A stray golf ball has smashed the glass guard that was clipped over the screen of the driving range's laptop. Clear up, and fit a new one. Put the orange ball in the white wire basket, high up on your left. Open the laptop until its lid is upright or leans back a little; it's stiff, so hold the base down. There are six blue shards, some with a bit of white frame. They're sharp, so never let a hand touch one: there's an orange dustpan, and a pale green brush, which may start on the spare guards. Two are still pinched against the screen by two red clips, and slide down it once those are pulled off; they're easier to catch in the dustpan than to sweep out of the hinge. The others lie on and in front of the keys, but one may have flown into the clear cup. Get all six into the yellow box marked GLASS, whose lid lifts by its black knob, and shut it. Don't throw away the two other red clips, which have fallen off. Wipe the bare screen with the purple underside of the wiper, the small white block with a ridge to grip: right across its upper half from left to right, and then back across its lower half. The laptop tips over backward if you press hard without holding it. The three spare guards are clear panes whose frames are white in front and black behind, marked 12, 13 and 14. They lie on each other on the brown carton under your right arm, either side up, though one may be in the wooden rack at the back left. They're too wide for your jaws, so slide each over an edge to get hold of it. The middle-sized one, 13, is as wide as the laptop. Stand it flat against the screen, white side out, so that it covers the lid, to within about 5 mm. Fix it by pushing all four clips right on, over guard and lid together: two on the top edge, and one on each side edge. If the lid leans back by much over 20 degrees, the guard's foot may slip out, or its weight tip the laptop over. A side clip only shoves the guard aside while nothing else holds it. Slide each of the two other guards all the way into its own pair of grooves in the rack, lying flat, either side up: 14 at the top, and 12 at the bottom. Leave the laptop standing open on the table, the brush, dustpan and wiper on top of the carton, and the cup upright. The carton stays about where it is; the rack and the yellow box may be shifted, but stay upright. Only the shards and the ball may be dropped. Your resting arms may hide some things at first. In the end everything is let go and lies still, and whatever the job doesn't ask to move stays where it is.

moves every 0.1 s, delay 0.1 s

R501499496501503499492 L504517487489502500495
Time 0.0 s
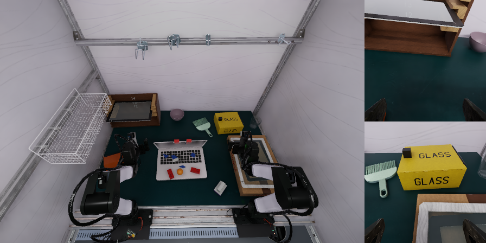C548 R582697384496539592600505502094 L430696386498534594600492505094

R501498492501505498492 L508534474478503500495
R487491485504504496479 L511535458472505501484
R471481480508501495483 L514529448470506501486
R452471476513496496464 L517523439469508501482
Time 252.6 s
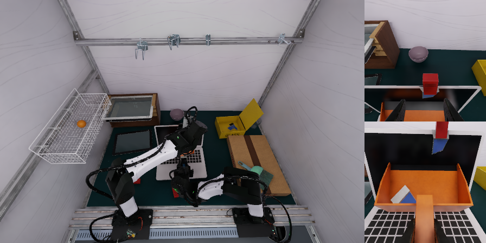C548 R497692350497512599600500503020 L504654384496539592600503503047

L504494502503500498500
L502497501
hold
hold
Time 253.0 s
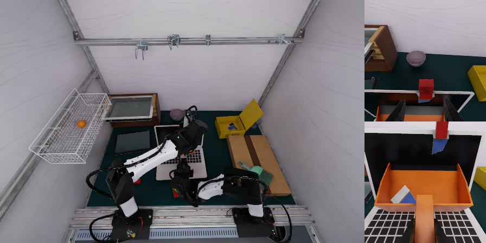C548 R497692350497512599600500503020 L505651385497537593600500503047

L499503499
L499503499
L499503499
L499503499
L499503499
L499503499
L499503500
L499503500
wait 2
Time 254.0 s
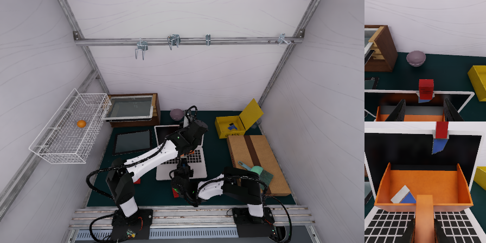C548 R497692350497512599600500503020 L505652385497537593600501503047

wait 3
L502505505499502499500
L504510511499503498500
L504514516499503498500
L502515519
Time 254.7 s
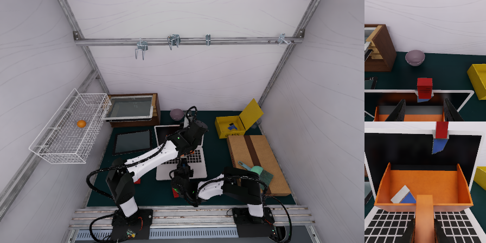C548 R497692350497512599600500503020 L506654386499537593600500501047

L501514518
L501511515499501499500
L502508512
L502505509
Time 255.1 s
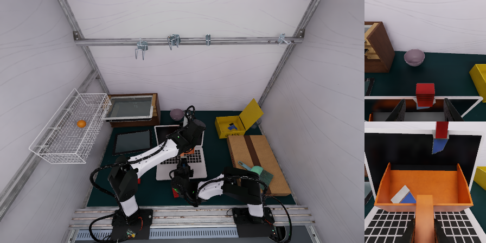C548 R497692350497512599600500503020 L506658390499538592600501501047

L501505509
L501505509500500499500
L501507510
L501508509
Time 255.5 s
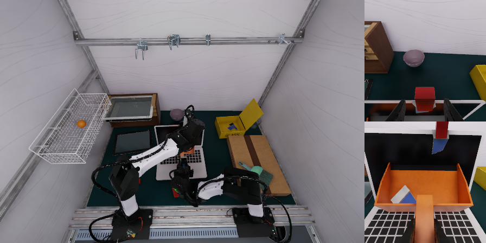C548 R497692350497512599600500503020 L506659392499538592600500501047

L501506508
L501503507501500500500
L501502506
L501503505
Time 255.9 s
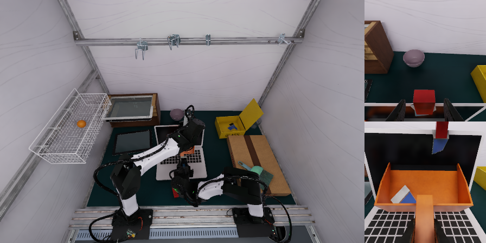C548 R497692350497512599600500503020 L506660393499538593600501501047

L500503504
L500503504
L500503504
L500502503
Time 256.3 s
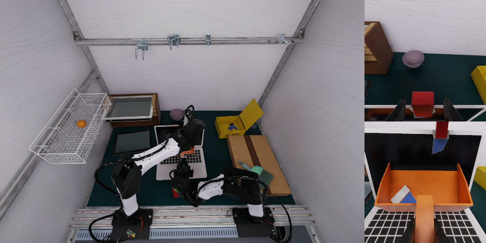C548 R497692350497512599600500503020 L506660394498538593600501502047

hold
hold
hold
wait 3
L500499500500500499460
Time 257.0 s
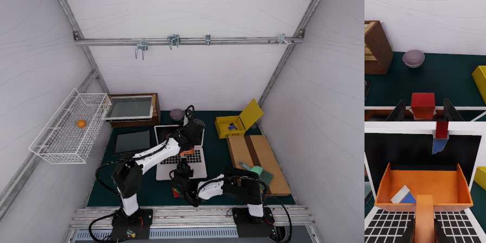C548 R497692350497512599600500503020 L506661394498538593600501502047

L500499500500500499460
L500498500500500499472
L500498499500500499474
L500499500500500499474
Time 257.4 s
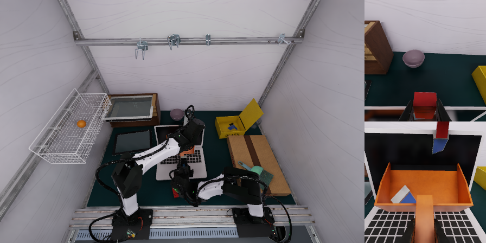C548 R497692350497512599600500503020 L506661394498538593600501502027

L500499500500500500474
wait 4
L499492499
L499486499498500501490
L499482499
L498479499
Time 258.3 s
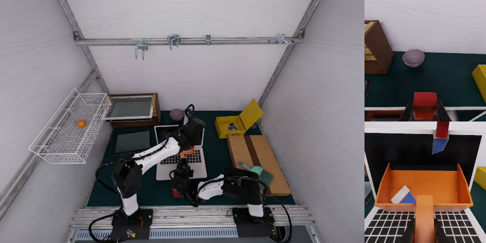C548 R497692350497511599600500503020 L506658394499539592600502501027

L497482499
L496487498
L497484500
L498480502501499500490
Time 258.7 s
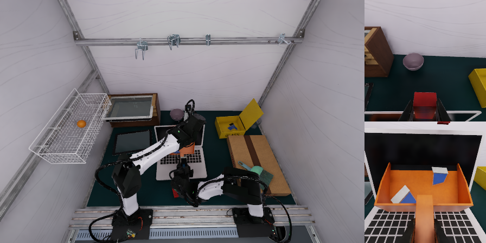C548 R497692350497511599600500503020 L506652394499538592600501501027

L499486502
L498498501
L498506499498499503490
L498506500498499503490
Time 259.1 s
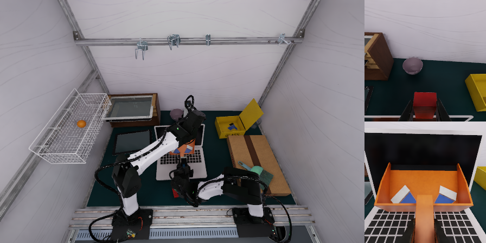C548 R497692350497511599600500503020 L506647395500537593600499501027

L498505500
L499504500
L499503500
hold
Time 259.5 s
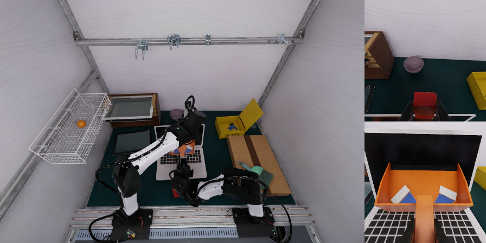C548 R497692350497511599600500503020 L506649395499538592600500501027

hold
L499499500
L499498500
hold
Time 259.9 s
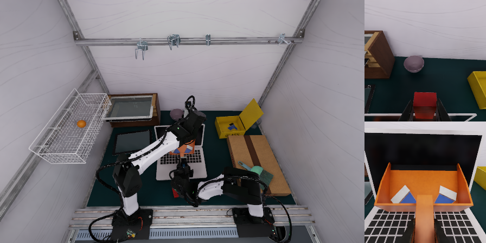C548 R497692350497512599600500503020 L506649395499538592600501501027

hold
hold
hold
hold
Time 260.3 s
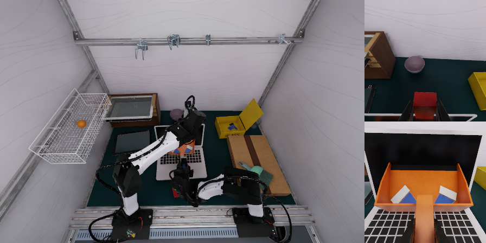C548 R497692350497512599600500503020 L506648395498538592600501502027

L497503497500502499490
L493506494500503499490
R505503497500501498490 L476506488500504499490
R509506495499502496490 L459498482500504498490
R513502491499502496490 L442492475499503497490
R517498486500502496490 L436491470497503496490
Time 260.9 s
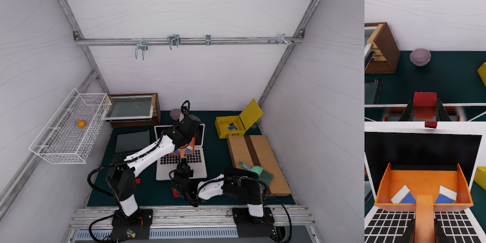C548 R497694350497512599600499503020 L494655391496543590600505502027

R519490484500502497490 L443509459489504494490
R519482484 L453529451481505493490
R514474483502502504490 L466548441472504491490
R511472482503501506490 L473559434466503488490
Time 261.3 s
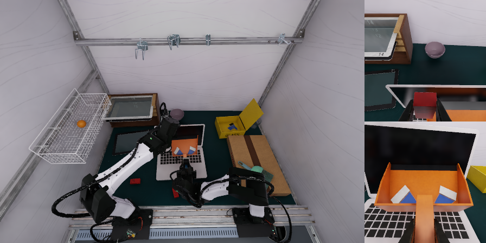C548 R501691347497514599600497503020 L475657378499552585600499502027

R509480485503501504490 L476562431463499486490
R508488489502502502490 L475563429462495485490
R507493493 L477560430462490484490
R507494494 L478558431462487484490
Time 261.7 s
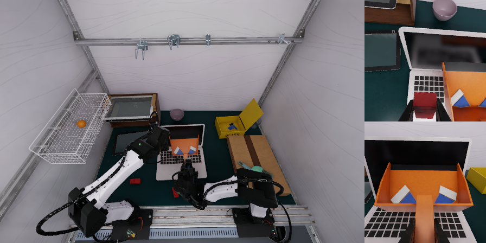C548 R502688345496514599600500504020 L467673361503577563599489508027

R506492494502502501490 L480555434463484484490
R505491494502502501490 L480552436464482485490
R505492495 L482549438466479485490
R504495496 L484546440467478485490
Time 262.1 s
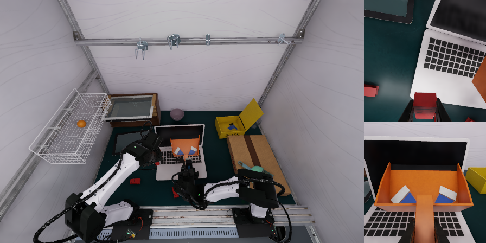C548 R503686344497513599600501503020 L459688345505594535594484531027

R503499498 L486543442469475486490
R502501499 L488540445470474486490
L490537448472472487490
L490534450473471487490
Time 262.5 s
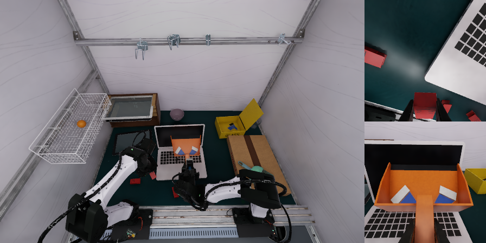C548 R504686344498512599600500502020 L454701332509599510580486558027

L491533459477470487490
L490532467482470488490
L494532475486475490490
L497533480490481492490
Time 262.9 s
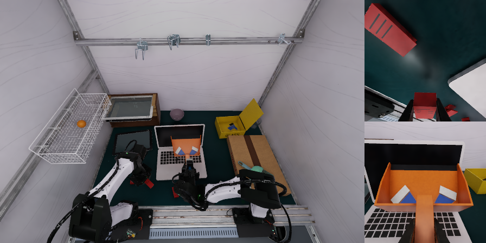C548 R504686344498512599600500502020 L448711323516599496558494581027

L502530484492489494490
L504526486494495495490
L506518488495498496490
L505512488495499496490
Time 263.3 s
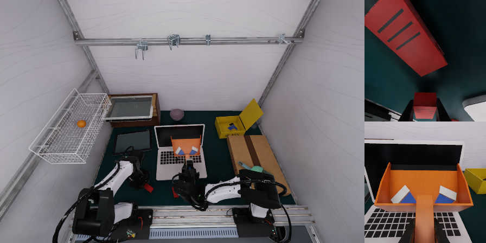C548 R504686343498512599600500502020 L447719321519598492551497586027

L505507488496499496490
L504505487496499496490
L504504487496499497490
L504504487496499497490
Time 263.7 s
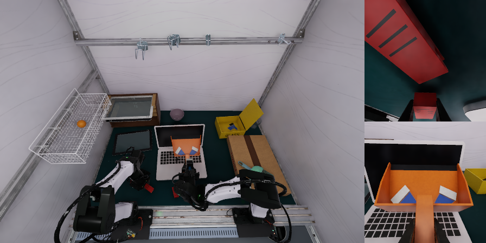C548 R504686344498512599600500502020 L448719321520598492551496586027

L504504487496499497490
L504504487496500497490
L503504488496500498490
L501503490497500499490
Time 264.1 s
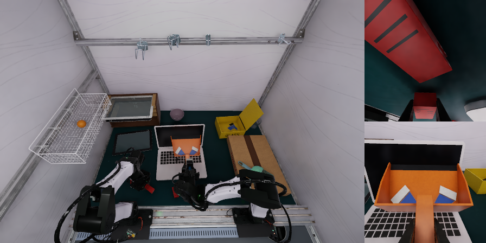C548 R504686343498512599600500502020 L449720320522597491550496586027

L500503491497500500490
L499503492
L498502493
L498502493
